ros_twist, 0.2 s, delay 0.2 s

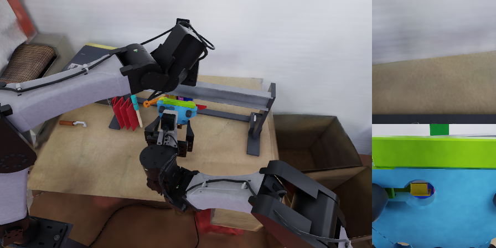R 320 61 149, 100 3 -5, 2 -100 -4, 81. L 442 51 252, 85 -4 -53, -5 -100 0, 24. Camera -49 -39 673, 57 10 -81, 17 -99 0

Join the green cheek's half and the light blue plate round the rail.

right_twist: {linear: {x: 0.000, y: 0.000, z: 0.000}, angular: {x: 0.00, y: 0.00, z: 0.01}}
right_gripper: {position: 0.066}
left_twist: {linear: {x: -0.001, y: 0.000, z: 0.004}, angular: {x: 0.00, y: 0.00, z: 0.00}}
left_gripper: {position: 0.010}
